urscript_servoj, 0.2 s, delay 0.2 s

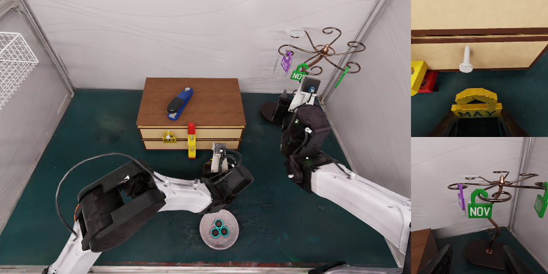R joints 17 82 46 36 32 0, 439 -271 280, 96 -29 0, -29 -96 0, 57. L joints -59 129 76 5 -49 -39, 365 -64 28, 87 1 -49, 0 -100 -2, 44. Camera -20 -4 688, 61 -3 -79, 0 -100 3
servoj([0.2883, 1.4278, 0.7970, 0.6323, 0.5578, 0.0072]) # right
rq_move(95) # right
servoj([-1.0281, 2.2493, 1.3244, 0.0917, -0.8490, -0.6759]) # left
rq_move(131) # left

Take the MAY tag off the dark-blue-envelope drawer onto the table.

rq_move(92) # right
servoj([-0.9265, 1.9084, 1.3167, -0.7261, -0.3134, -1.1298]) # left
rq_move(145) # left
